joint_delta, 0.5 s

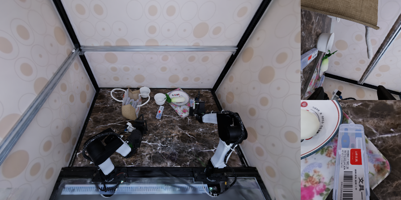R joints 3 109 52 14 10 3, 468 -302 44, 74 -13 -67, -10 -99 8, 38. L joints -48 95 16 75 -34 -109, 316 109 148, 98 -21 -5, 11 28 95, 66. Camera -132 73 892, 64 -1 -77, -1 -100 1

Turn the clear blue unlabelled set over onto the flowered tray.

R506520487523502511486 L500500500500500500499
